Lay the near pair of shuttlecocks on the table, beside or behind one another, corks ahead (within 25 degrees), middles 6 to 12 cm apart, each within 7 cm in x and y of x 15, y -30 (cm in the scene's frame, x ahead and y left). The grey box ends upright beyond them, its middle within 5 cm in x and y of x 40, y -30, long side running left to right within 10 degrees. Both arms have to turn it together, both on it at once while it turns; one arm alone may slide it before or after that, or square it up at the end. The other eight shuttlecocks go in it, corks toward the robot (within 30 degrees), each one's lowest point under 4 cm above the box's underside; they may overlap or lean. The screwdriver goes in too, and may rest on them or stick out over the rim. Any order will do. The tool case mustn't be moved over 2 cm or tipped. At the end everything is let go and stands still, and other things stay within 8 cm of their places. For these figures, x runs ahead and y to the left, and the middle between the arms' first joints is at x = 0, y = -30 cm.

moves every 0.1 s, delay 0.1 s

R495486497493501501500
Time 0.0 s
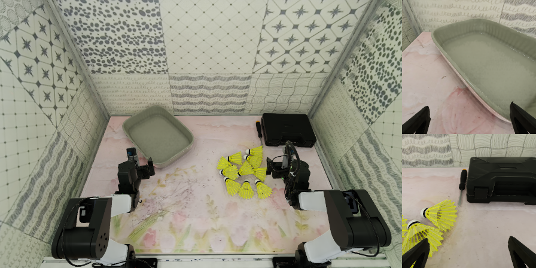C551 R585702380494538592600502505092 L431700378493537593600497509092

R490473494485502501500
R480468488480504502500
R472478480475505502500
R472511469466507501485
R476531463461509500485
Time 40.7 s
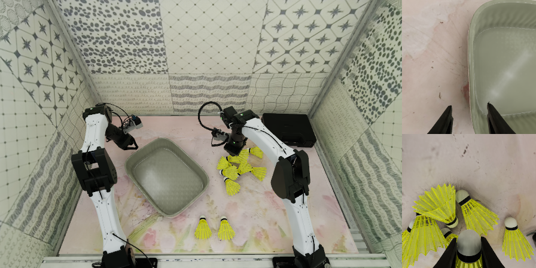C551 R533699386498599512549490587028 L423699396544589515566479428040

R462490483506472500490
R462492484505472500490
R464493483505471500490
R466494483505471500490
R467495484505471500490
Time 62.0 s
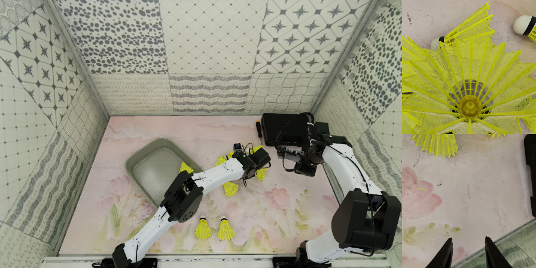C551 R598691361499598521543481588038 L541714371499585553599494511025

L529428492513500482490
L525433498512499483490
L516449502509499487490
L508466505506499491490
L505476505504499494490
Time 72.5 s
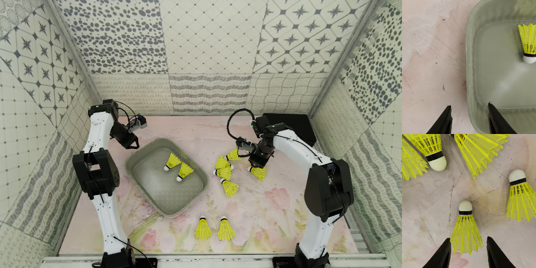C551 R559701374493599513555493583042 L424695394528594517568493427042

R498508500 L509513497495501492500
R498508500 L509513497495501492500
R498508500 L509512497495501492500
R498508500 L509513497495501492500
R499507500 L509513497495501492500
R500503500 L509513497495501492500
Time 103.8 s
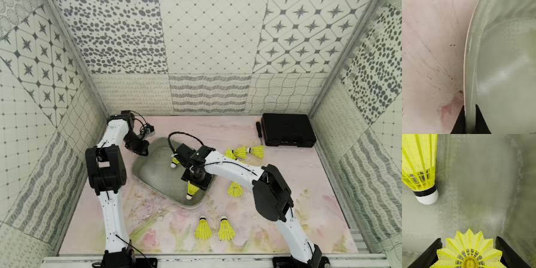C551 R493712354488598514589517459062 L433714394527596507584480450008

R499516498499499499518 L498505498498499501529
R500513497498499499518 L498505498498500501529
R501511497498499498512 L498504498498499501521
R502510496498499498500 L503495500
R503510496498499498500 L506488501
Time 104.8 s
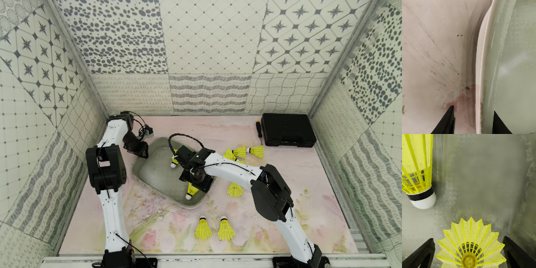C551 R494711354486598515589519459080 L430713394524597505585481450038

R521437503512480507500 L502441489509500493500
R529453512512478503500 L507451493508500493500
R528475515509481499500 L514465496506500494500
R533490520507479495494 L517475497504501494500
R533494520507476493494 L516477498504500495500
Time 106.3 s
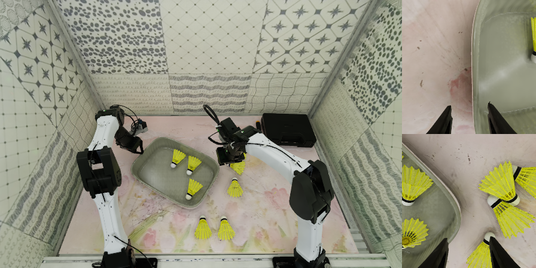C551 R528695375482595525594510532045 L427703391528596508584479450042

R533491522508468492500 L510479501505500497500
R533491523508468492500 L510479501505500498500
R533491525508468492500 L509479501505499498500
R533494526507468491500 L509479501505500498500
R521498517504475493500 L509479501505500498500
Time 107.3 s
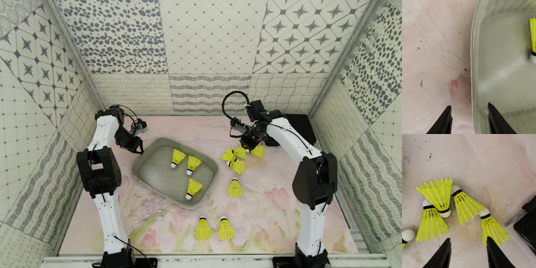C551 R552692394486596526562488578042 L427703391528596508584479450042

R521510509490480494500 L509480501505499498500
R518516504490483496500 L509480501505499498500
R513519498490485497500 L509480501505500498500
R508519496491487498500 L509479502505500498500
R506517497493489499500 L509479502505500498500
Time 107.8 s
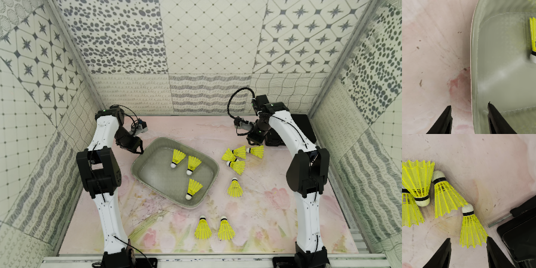C551 R559696400489598518546489588042 L427703391528596508584479450042

R505514498494491500500 L509479502505500498500
R505512499495492501500 L509479502505500498500
R505511500496493501500 L509479502505500498500
R504512500495494501500 L509481502504499498500
R504512499495494501500 L507486501503499498500
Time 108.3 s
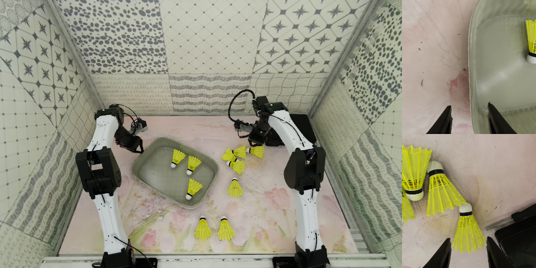C551 R561699402490598514539490592042 L428700391529595511584480449042

R503510499495495502500 L505493501
R502508496495496502500 L502499501
R501506496496497502500
R500505495496498502500
R500505495496498502500
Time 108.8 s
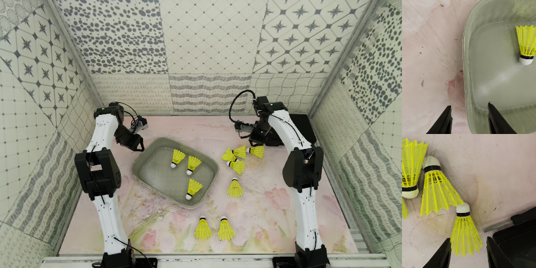C551 R562701403490599513536491593042 L429698391530595512584480449042

R500505495496499502500
R500505495496499502500
R500505495496499502500
R500505496497499502500
R499506496497499502500
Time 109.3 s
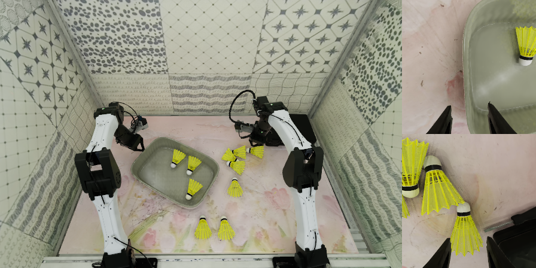C551 R562701403491599513536491593042 L429698391530595512584480450042

R500506496497499502500
R500505496497499502500
R499506495496499502500
R499506495496499502500
R500506496497499502500
R500505496497499502500
R500506496497499502500
R500506496497499502500
R500506496497499502500
R500506495496499502500
R500506495496499502500
R500505496497499502500
R500505496497499502500
R500506496497499502500
R500506496497499502500
R500506496497499502500
R498520495498498496500
R495535495499497489500
R494534495500497487500
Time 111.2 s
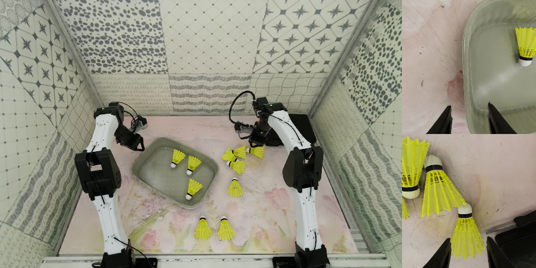C551 R563707401492599509535494593042 L429698391530595512584480450042

R494528504504497488500
R496525510506498491500
R502525510505500493500
R504524509503501495500
R503520508502501497500
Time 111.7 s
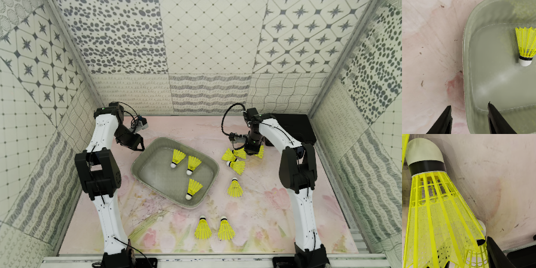C551 R560717401502599512530488595042 L429698391530595512584480450042

R502517506
R502513502
R502509501
R502507500499501498476
R502506499499501498476
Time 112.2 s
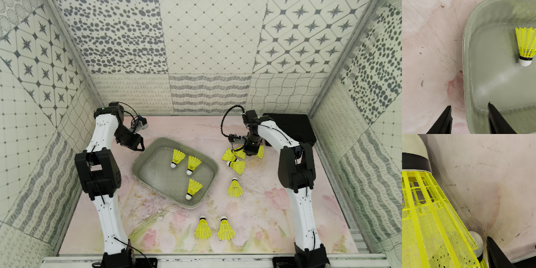C551 R560720403502599514531486594030 L429698391530595512584480450042

R502506499499501498487
R502506499499501498492
R502505499499500498493
R502506498499501498493
R505492492
R507479485
R510462476
R513446470
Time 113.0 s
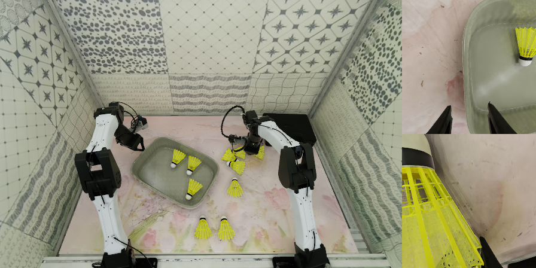C551 R561719400503599511530489595025 L429698391530595512584480450042

R514431471
R515426471
R513449477
R510472483
R506490489498500498490
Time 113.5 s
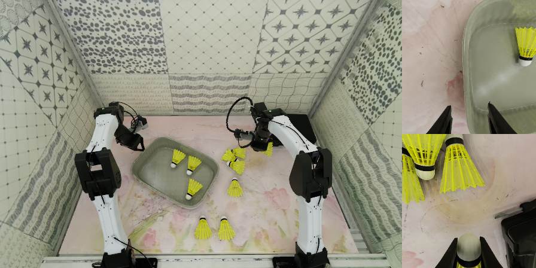C551 R564698392502599515531486594025 L429698391530595512584480450042

R505495493498500498490
R505495495
R505495495
R504494496
R504494496
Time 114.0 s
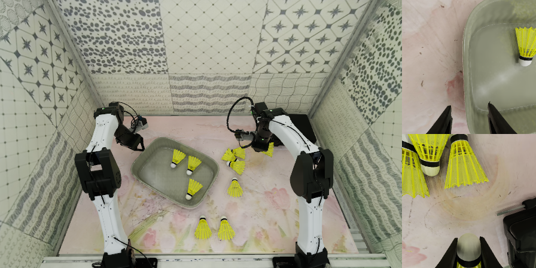C551 R564698391502599513531487594025 L429698391530595512584480450042

R504494496
R504495496
R504494497
R504494497
R504494498
R504494498
R503494498
R503494499
R503494499
R503494499
R503494499
R503494499
R503494499
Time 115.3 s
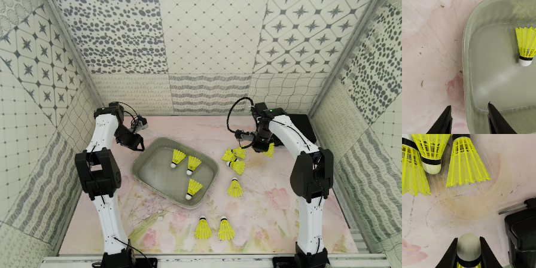C551 R564698391503599512531488594025 L429698391530595512584480450042

R502494500
R502494500
R501494501
R501494501
R487495494502495500490
R473495488502491500490
R463495484502488501490
R453494483503484502490
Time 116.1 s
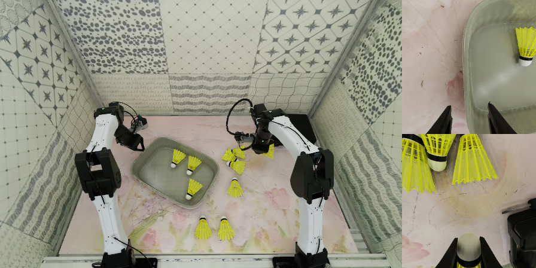C551 R561699387504599511526489596025 L429698391530595512584480450042

R452495483504482503490
R455496483504482503490
R455497484504481503490
R453496485504480504490
R457497486503482504490
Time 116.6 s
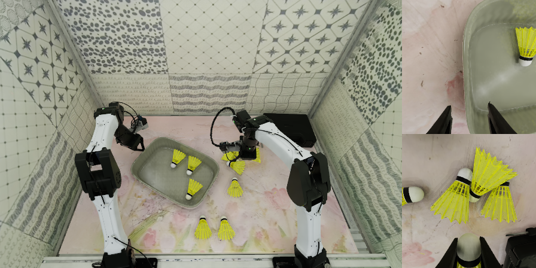C551 R544699380501599513503487599025 L429698391530595512584480450042

R457497485502481504490
R456497484502479504490
R461497485502481504490
R459497483501480504490
R457498482501479504490
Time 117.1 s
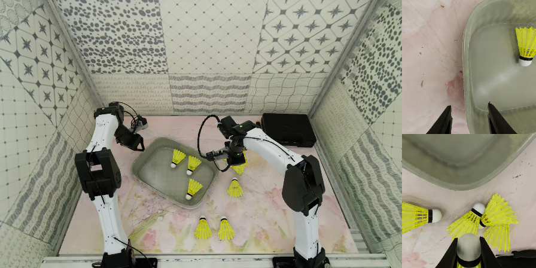C551 R530699374496599514480485597025 L429698391530595512584480450042

R463498485501482504490
R458498484502480504490
R456499484502479504490
R461499487502481504490
R457500486502480504490
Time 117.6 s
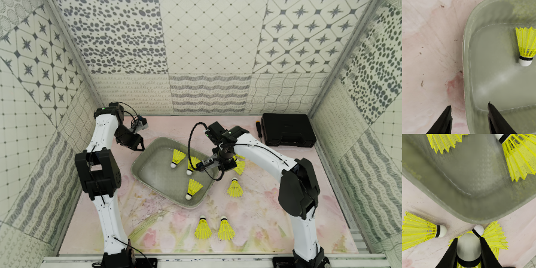C551 R517697367492599515457483589025 L429698391530595512584480450042

R455503485501479503490
R460505487501482503490
R457509484500480502490
R457511482500480502490
R459509484500481502490
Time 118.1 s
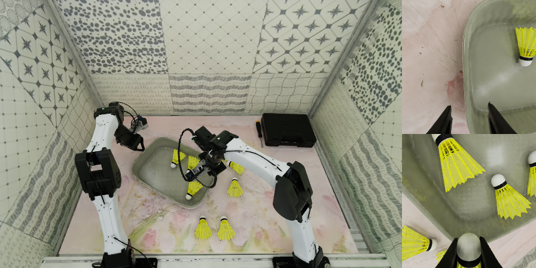C551 R503696363487598516439479576025 L429698391530595512584480450042

R456509481500481502490
R454508480501480502490
R455509481501481502490
R454514479500481501490
R454517480500482500490
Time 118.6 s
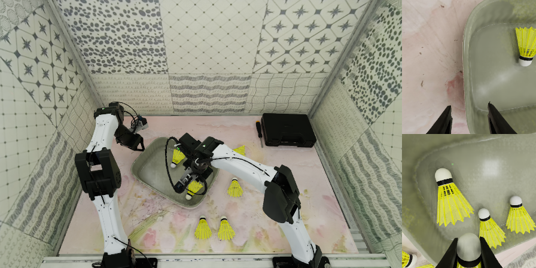C551 R488697356481597516423475559025 L429698391530595512584480450042

R453520479499482499490
R466519482498486499490
R472528485498489498490
R478534489497492498490
R476537493498493498490
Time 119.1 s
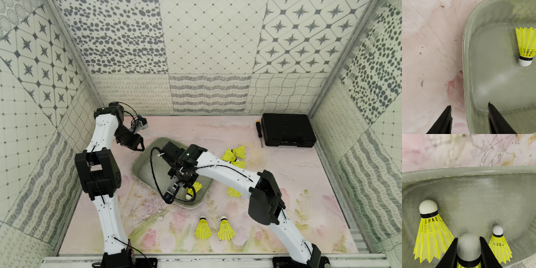C551 R475702352480597515415475546025 L429698391530595512584480450042

R480532492498494499490
R483528493498495500490
R486523495498497501490
R487524497498498501490
R488527497498498500490
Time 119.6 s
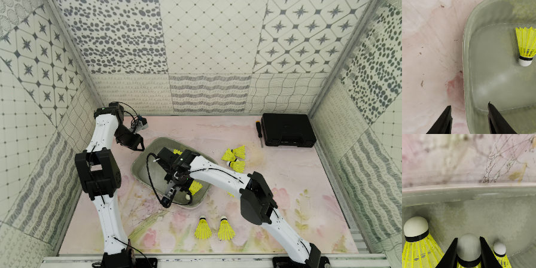C551 R472710352481597513413477543025 L429698391530595512584480450042

R489524496498498500490
R489520496
R489518496
R489518496
R490518496
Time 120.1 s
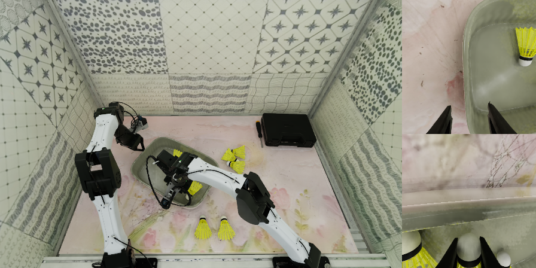C551 R471714352482597513412478543025 L429698391530595512584480450042

R490519495
R491519495
R491517494498498501514
R492515494498498501513
R493514494498498501510
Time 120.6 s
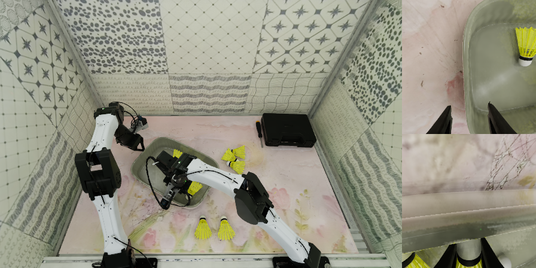C551 R470715353481597513413477543036 L429698391530595512584480450042

R494515493498498500500
R495515492497498500500
R495515492497498499500
R495515492497498499500
R495515492497498499500
R494514493497498500500
R494513493
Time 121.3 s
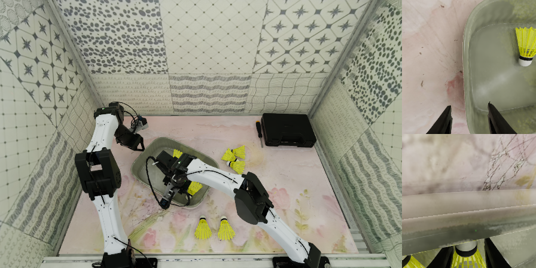C551 R470716353480597513412477542036 L429698391530595512584480450042

R495511493
R494508494
R494507494
R495507494
R495507494
R495507494
R495507494
R495507494
R496507494
R496507495
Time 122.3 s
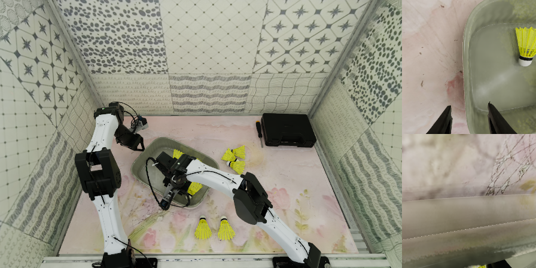C551 R469717352481597512412477542036 L429698391530595512584480450042

R496507495
R497507495
R497506495
R497507496
R497506496
R497506496
R497506496
R497506496
R497506496
R497506496
R497505497
R497505496
R501485492500500501500
R504465488501500502500
R509444483501503504500
R513422481502506506500
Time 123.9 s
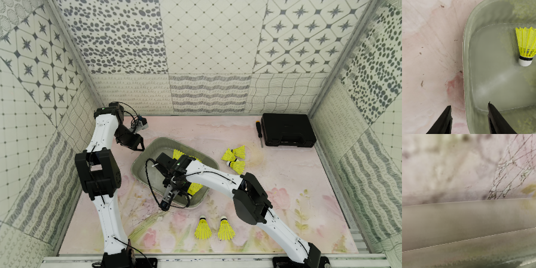C551 R470716350481598511412478541036 L429698391530595512584480450042

R510431487502507506500
R521445496501509504500
R532465503498512500500
R543474506497514498500
R535477507498512499500
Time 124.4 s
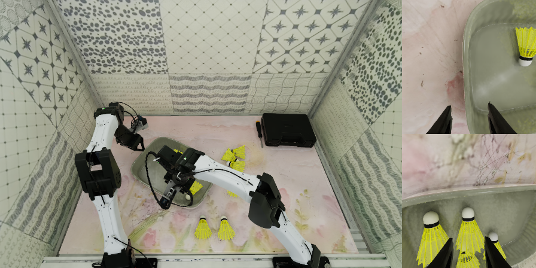C551 R476698347478597513416475548036 L429698391530595512584480450042

R537478512498513500522
R538481514499514500522
R545487516498515499511
R538487514499513500500
R537486515499514501518
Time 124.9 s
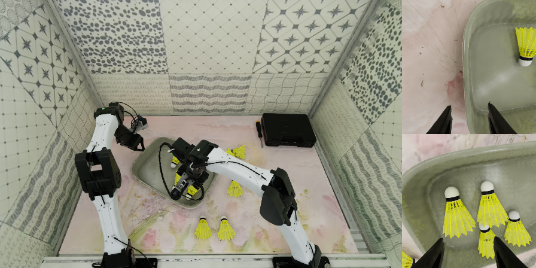C551 R490696353484598512423480561058 L429698391530595512584480450042

R538486514499515501518
R543487515499516500510
R534486513500514501500
R535487514500514501509
R537488513500515500508
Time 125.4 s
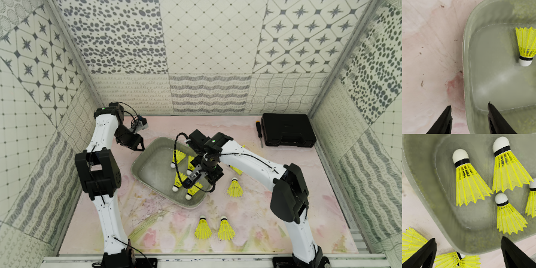C551 R504695359487599511433483573080 L429698391530595512584480450042

R544489514499516499500
R536488512500514500500
R538488513500514499500
R540489511500514498500
R546490513500516497500
